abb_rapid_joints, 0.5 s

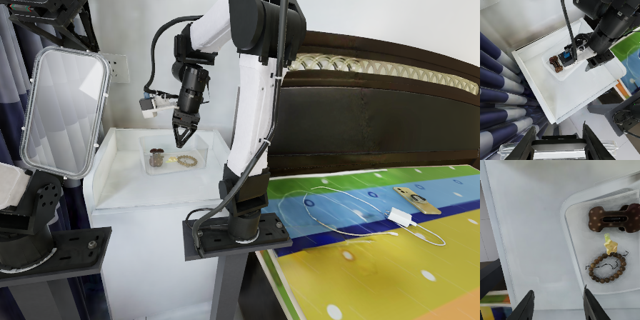R joints 17 91 69 -65 -12 -70, 261 -63 196, -2 21 -98, 100 -4 -3, 46. L joints -16 48 83 -84 11 9, 149 107 412, 57 -36 -74, -50 -87 3, 45. Camera -320 -37 440, 84 -30 -45, -27 -95 14
T_ROB_R: MoveAbsJ [16.9,91.4,68.8,-65.4,-11.7,-70.0], vmax, fine, tool0;
T_ROB_R: g_MoveTo 45.5;
T_ROB_L: MoveAbsJ [-16.2,47.6,82.7,-84.4,10.8,9.4], vmax, fine, tool0;
T_ROB_L: g_MoveTo 45.2;

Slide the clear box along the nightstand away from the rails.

T_ROB_R: MoveAbsJ [21.9,94.2,70.0,-62.6,1.0,-81.7], vmax, fine, tool0;
T_ROB_R: g_MoveTo 46.1;
T_ROB_L: MoveAbsJ [-16.5,47.6,85.6,-83.9,9.7,9.7], vmax, fine, tool0;
T_ROB_L: g_MoveTo 27.1;
